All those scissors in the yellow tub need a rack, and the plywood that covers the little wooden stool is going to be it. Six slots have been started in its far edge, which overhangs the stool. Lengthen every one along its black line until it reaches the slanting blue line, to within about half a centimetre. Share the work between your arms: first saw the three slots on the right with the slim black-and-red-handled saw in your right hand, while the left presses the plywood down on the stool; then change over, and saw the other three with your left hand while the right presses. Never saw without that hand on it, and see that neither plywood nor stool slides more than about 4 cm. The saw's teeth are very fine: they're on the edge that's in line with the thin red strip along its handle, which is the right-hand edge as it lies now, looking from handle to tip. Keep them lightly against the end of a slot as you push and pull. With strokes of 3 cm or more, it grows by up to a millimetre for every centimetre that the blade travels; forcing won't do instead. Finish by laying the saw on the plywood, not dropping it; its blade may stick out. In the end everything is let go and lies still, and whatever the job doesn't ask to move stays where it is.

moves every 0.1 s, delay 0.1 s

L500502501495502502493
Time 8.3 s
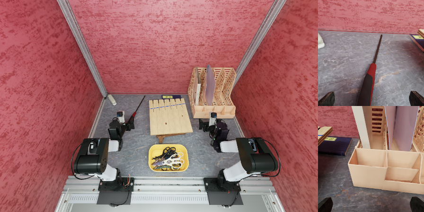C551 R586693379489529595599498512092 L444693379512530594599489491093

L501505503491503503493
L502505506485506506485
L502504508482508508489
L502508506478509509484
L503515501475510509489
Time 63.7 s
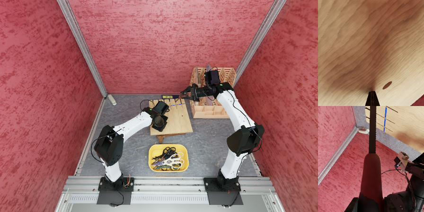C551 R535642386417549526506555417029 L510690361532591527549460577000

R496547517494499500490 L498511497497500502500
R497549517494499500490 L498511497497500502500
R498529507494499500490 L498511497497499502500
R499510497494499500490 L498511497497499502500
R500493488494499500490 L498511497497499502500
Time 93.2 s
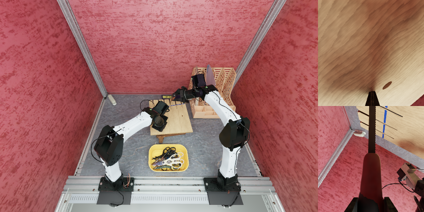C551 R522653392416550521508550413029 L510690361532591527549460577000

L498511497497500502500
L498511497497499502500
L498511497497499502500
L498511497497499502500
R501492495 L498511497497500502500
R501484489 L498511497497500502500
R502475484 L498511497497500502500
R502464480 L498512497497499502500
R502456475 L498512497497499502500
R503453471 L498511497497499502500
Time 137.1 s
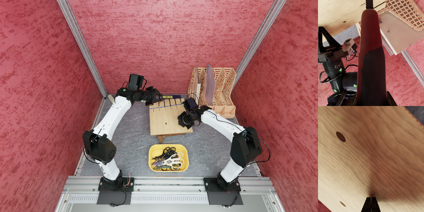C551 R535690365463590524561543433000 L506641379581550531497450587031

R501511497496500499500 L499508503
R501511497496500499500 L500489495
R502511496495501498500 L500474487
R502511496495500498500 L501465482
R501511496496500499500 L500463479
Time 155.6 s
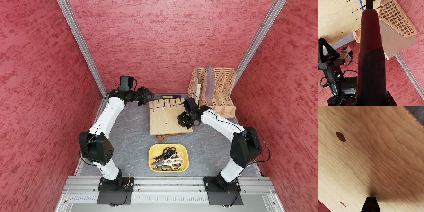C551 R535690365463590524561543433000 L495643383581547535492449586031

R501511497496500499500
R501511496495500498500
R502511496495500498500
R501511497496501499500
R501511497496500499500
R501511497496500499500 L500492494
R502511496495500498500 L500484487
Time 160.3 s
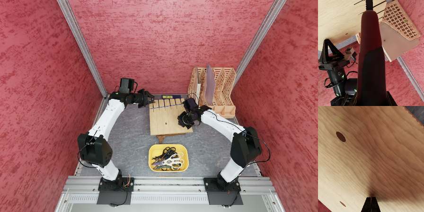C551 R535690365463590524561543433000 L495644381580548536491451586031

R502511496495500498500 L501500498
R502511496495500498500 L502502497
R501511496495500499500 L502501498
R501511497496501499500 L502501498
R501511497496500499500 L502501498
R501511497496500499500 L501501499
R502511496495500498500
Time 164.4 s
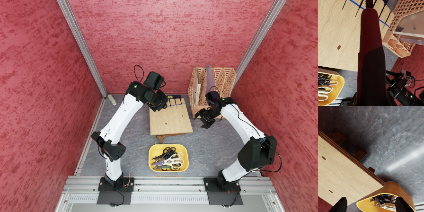C551 R564677359468594514563532429057 L509640364543583537567444548031

R500480508507500503500 L490545505510505529490
R500486505505500502500 L491540508513505528490
R500495502 L492521509513503520490
L492518510514503519490
R500502501 L491521511514503520490
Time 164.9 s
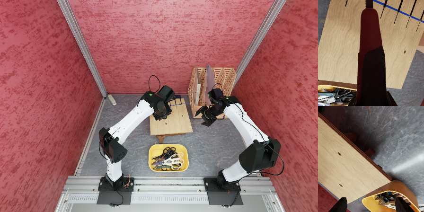C551 R563671360465591520561539431057 L509661362518591536587467537031

R500502501 L491519509512502518490
L491522507511503520490
R500502501 L492524509512503521490
L492522509511502519490
R500502501 L492527508510502520490
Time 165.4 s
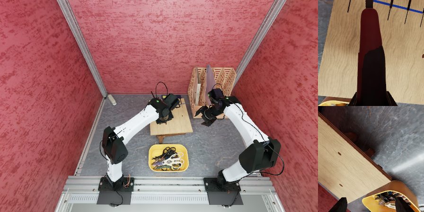C551 R563671360465591520561539431057 L509671362505591541594481529031

L491525509510502518490
L491524509510502518490
L491516508509501515490
L492512509509500511490
L491509508508499509490
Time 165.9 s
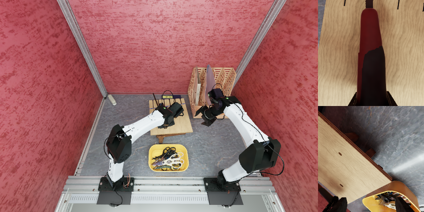C551 R563671361465591521561539431057 L509682362494590544597495523031

R500502500 L490509507508498508490
L491507506507498507490
L492507506507498507490
L492505505506498506490
L492505505506498506490
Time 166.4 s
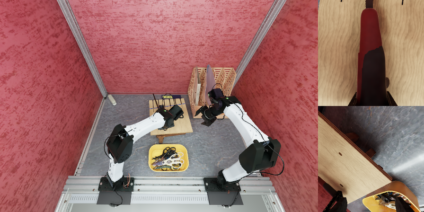C551 R563671361465591521561539431057 L509687363493589546597496523031

L491506505506498507490
L491505504506498507490
L491503504505498507490
L491501504505498507490
L491500503504498506490
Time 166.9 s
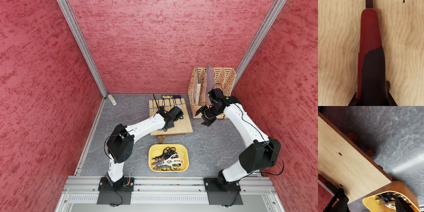C551 R563671361465591521561539431057 L509689363493588547597496523031

L491500503504498507490
L491500502504498507490
L491500502504499506490
L492499502503499505490
L492499502502499504490
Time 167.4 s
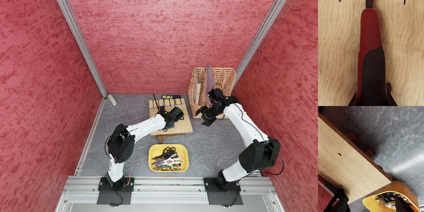C551 R563671361465591521561539431057 L508689364489586549597499523031

L493499501
L495499501
L498499500
hold
hold
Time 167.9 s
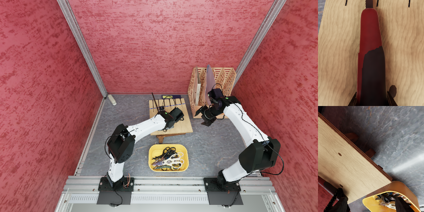C551 R563671361465591521561539431057 L507689364487585550597501524031

hold
L500499500500500499527
L500499500500500499527
L500499499500500499524
hold
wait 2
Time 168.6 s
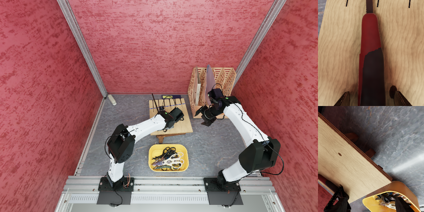C551 R563671361465591521561539431057 L507689364487585550597501524056

hold
L502490494
L503481488
L504468485
L507456483
L506447486
L502446486
L498450488
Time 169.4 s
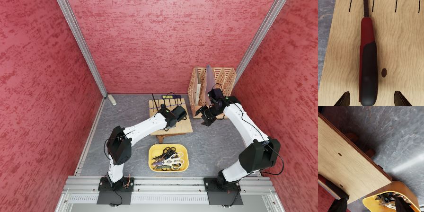C551 R563671361465591521561539431057 L510675359489585551598499522056

L496455487
L494474489498498503500
L494492492497498504500
L495506495497498505500
L499507498498499504500
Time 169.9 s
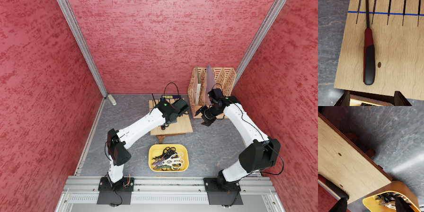C551 R563671361465591521561539431057 L509662357490585552597497523056

L502506500499499503500
L502506500
L503504501
L502501501
L502498501
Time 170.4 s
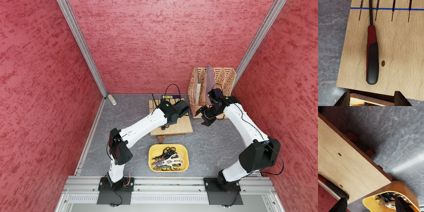C551 R563671361465591520561539431057 L509664356487586550597501524056

L501498501
hold
hold
hold
hold
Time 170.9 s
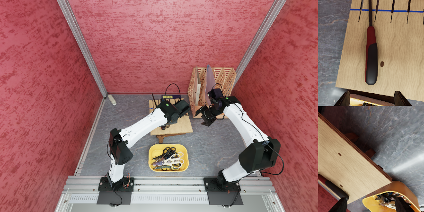C551 R563671361465591520561539431057 L509664357487585551597501524056

hold
hold
hold
hold
hold
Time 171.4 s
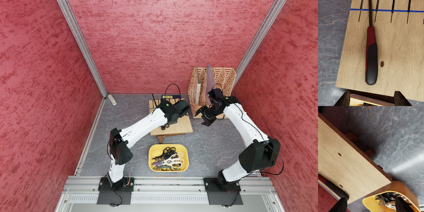C551 R563671361465591520561539431057 L509664357487585551597501524056

hold
hold
hold
hold
hold
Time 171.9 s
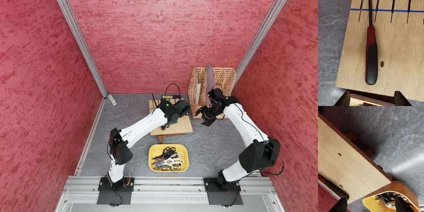C551 R563671361465591520561539431057 L509664357487585551597501524056

done
